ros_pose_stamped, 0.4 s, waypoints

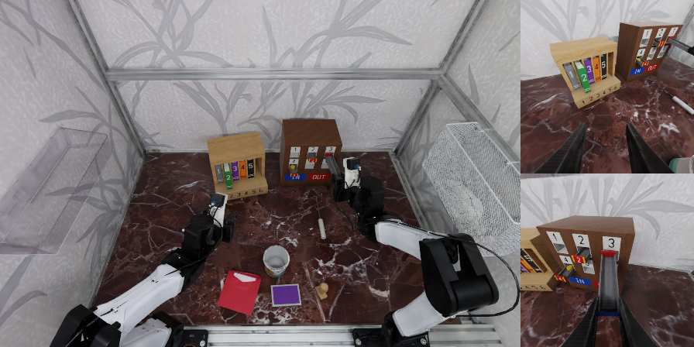R 462 -211 176, 94 22 -26, 23 -97 -1, 28. L 328 159 167, 88 -32 -35, -33 -94 0, 51. Camera -119 59 889, 64 0 -77, -1 -100 0
right_pose: {position: {x: 0.4620, y: -0.2113, z: 0.1758}, orientation: {x: -0.787, y: -0.089, z: -0.606, w: 0.074}}
right_gripper: {position: 0.0277}
left_pose: {position: {x: 0.3275, y: 0.1588, z: 0.1671}, orientation: {x: 0.809, y: -0.138, z: 0.563, w: 0.099}}
left_gripper: {position: 0.0513}

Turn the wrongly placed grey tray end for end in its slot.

right_pose: {position: {x: 0.4622, y: -0.2113, z: 0.1675}, orientation: {x: -0.789, y: -0.090, z: -0.603, w: 0.075}}
right_gripper: {position: 0.0000}
left_pose: {position: {x: 0.3274, y: 0.1594, z: 0.1671}, orientation: {x: 0.808, y: -0.140, z: 0.563, w: 0.100}}
left_gripper: {position: 0.0516}
